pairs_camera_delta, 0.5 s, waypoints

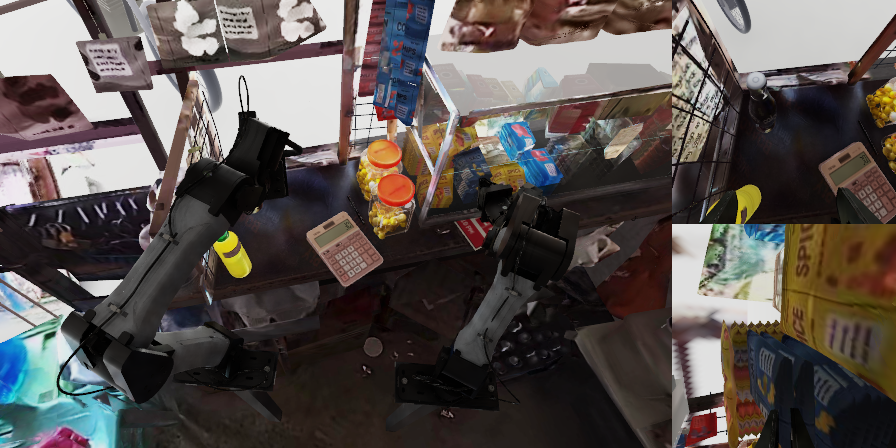R 375 -104 1051, -12 -69 71, 14 70 70, 9. L -147 -91 777, -10 -23 97, 99 -9 8, 64. Camera 919, 1 -51 -86

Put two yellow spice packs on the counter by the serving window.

R: position x=+6 y=+26 z=-25 rotation rx=-0.6 ry=+2.6 rz=-3.5 grip=+16 | L: position x=-1 y=+0 z=+0 rotation rx=-0.2 ry=-0.2 rz=-0.5 grip=+1
